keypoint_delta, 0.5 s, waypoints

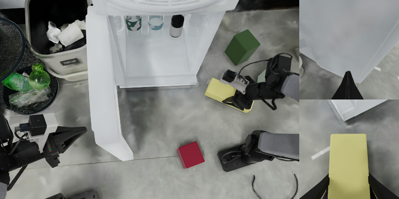R 296 723 292, -49 84 25, 44 0 90, 59. L -169 506 107, 87 24 43, 47 -13 -87, 0. Camera 745, 0 94 35, 100 0 0

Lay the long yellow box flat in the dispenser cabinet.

R498468500509494541473494468
